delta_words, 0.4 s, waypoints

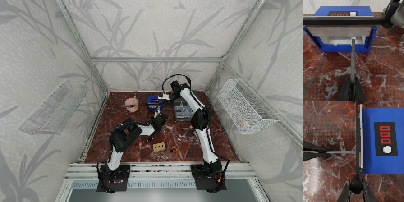R 107 681 523, -57 82 3, 5 0 100, 16. L 45 747 449, 5 48 88, 100 0 -6, 6. Camera 798, -1 77 63, 100 1 0

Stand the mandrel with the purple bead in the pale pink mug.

R right 0 tipaway 0 close 16 L left 11 down 4 near 110 tipnear 1 ccw 1 close 6
